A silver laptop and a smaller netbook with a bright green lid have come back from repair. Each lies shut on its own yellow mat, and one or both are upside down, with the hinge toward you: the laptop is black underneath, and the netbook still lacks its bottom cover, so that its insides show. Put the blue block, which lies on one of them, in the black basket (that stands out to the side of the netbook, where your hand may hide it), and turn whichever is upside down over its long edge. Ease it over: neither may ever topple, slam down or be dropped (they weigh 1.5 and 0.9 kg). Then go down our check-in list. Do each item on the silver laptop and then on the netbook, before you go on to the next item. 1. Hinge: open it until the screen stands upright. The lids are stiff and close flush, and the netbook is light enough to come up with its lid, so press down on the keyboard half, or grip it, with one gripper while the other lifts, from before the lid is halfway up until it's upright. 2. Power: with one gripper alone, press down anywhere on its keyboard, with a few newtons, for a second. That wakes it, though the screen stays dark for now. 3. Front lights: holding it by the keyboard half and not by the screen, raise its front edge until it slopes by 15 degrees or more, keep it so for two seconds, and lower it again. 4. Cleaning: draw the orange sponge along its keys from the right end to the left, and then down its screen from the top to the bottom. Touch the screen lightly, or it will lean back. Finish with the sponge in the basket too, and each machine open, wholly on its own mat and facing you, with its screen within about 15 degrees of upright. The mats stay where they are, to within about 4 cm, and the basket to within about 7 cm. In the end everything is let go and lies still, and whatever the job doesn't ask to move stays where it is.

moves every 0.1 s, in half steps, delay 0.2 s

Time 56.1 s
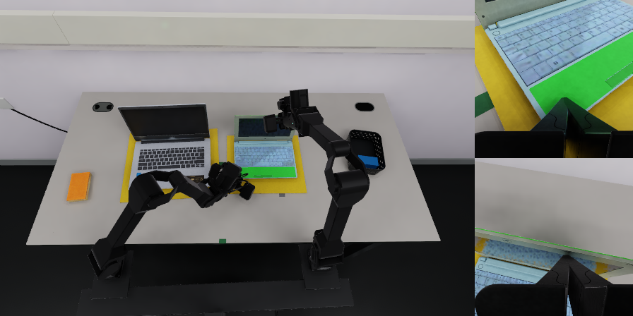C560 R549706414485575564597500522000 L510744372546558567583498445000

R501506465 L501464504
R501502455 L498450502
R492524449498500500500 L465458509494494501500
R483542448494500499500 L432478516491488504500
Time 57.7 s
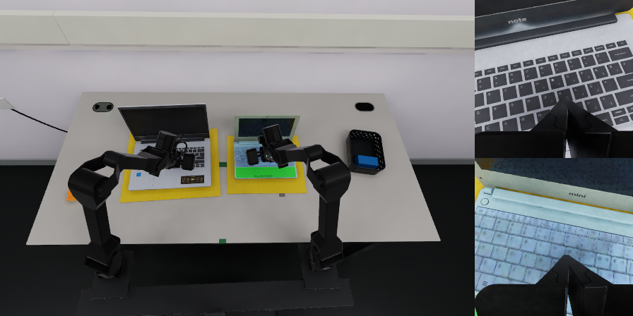C560 R535739395487583554597500523000 L442739388509582557599499485000

L489520506
L498532511
L501530506
L500520502
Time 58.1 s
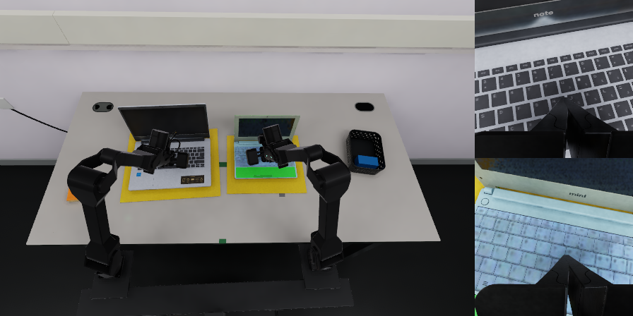C560 R535739395487583554597500523000 L438743390508583555599499487000

L500512498
L499510494496500501500
L498508492
L498508492
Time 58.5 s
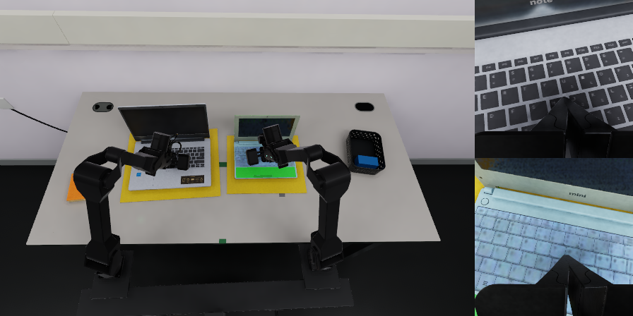C560 R535739395487583554597500523000 L438745390508583555599499487000

L498510492
L498508492
L499508494
L499508494
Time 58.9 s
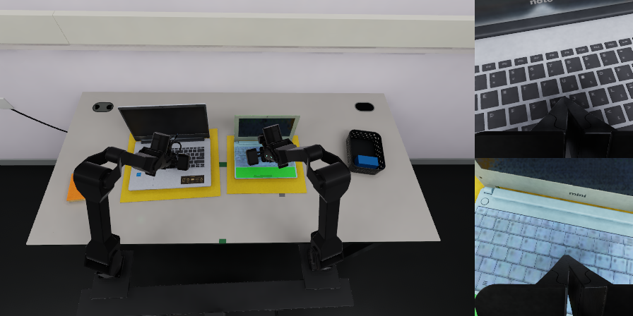C560 R535739395487583554597500523000 L438745390508583556599499487000

L499506494
L499506494
L499506494
L499508494
L499506494
L499506494
L499508494
L499508494
L499506494
L499506494
L499506494
L499506494
L499506494
L500496500
L501486504500500500500
R499518504 L502470498
R500534508 L501458485
R501530506 L501462484
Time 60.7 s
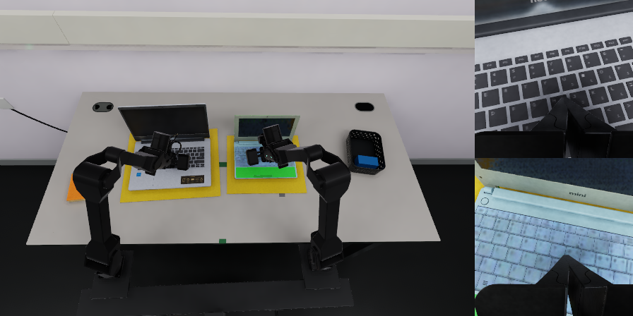C560 R535740395487583554597500523000 L438743390508583555599499487000

R499518504 L501474485
R500512498 L501486494
R501510496498500498500 L499496496
R503510493
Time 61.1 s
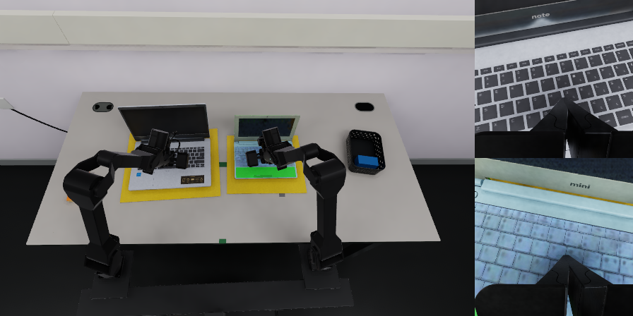C560 R535744396487583554597500522000 L438737387509583555599499486000

R503510493496500499500
R502510491
R503508493
R501506496
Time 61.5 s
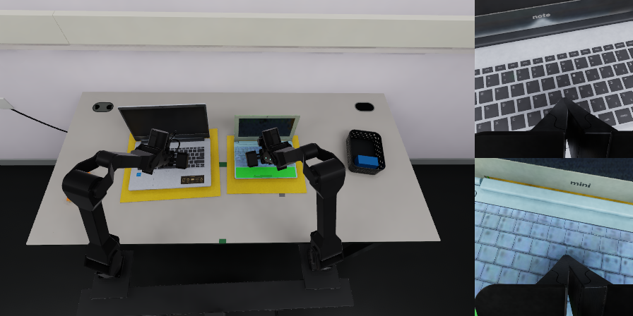C560 R535744396488583554597500522000 L438737387509583555599499487000

R501508494
R501508496
R503508495
R501506496
R501508494
R501506494
R503508493
R503508493
R503508493
R503508493
R501508494
R501508494
R503508493
R500498500500500500500 L485498489501500496514
R499486504502500500500 L471498477502500489513
R499472494 L446498456502500481538
R499458486 L433496442501500475529
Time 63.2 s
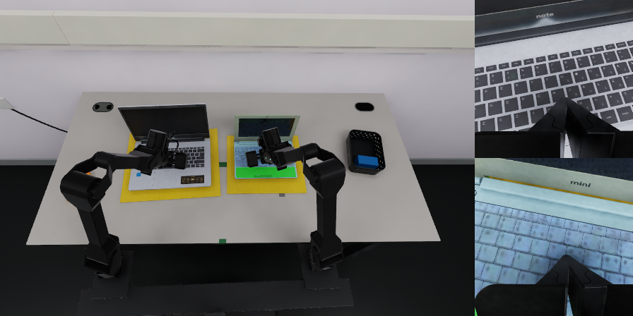C560 R536744396488584553597500522000 L435737385510582556599496488011

R471462469502500508515 L416500429502500469540
R443470459501500514515 L411502424502500467530
R406482450502498522532 L416506425502500469532
R387492447503498526522 L423506434502500471518
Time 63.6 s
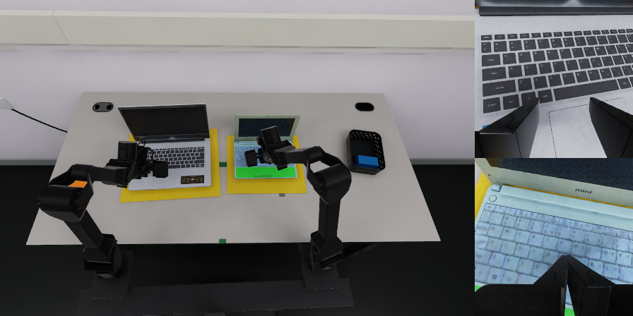C560 R530737391484583554597504522014 L420736372526577558596476489061

R378498441504498528530 L441506449503502477509
R378496443504500528519 L453506460502500481500
R378498443502498528528 L474506473500500488500
R378498443501498526519 L482504481500500492500
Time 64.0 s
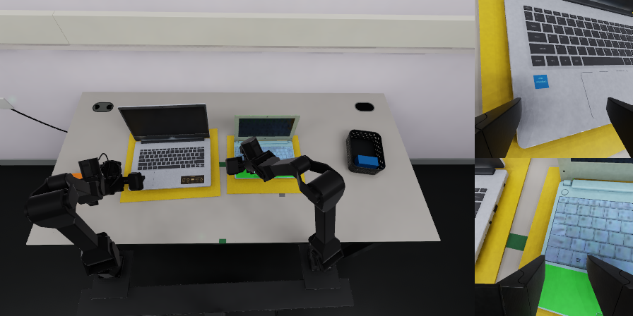C560 R507736380470577556595520523051 L407737362539571559591460488079

R387498447503500526521 L494502493
R396498452503500524512 L499502496
R419502461502500520507
R435506470501500514500
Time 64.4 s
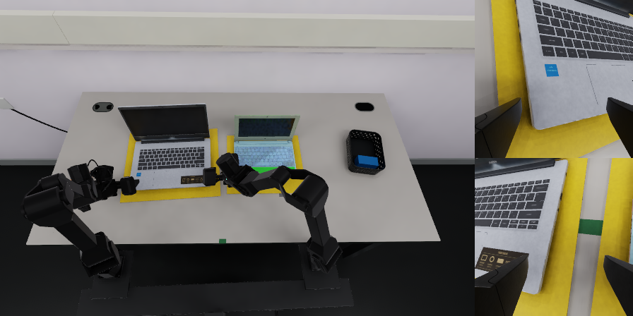C560 R484736369457569557590536524079 L405737359541569560589457488079

R460506484502500508500
R473500489501500506500
R491500496
hold
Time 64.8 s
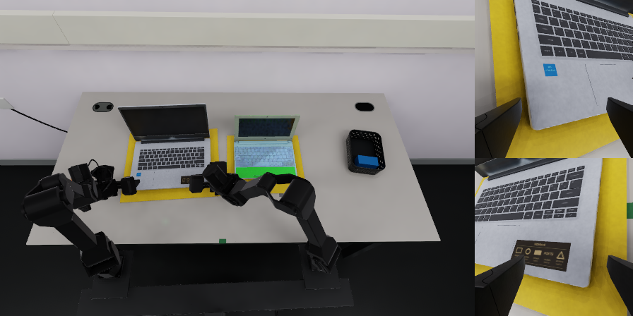C560 R475737365452566558588541525079 L405737359541569560589457488079

hold
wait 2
R495518507 L501518506
R492534512 L504534511
R494528509 L504526511
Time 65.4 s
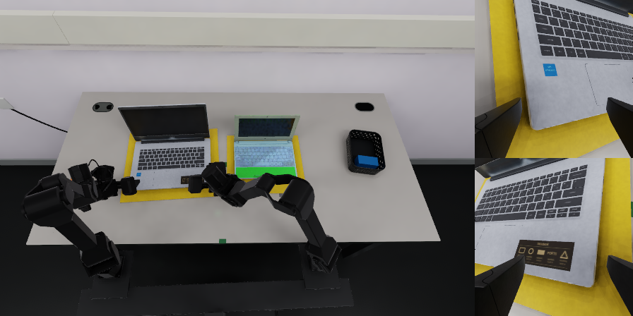C560 R474738365452566558587542524079 L405738359542569559589457488079

R493514506 L506514507
R491510504 L507510505
R488508502 L511506504
R488504500 L510504500
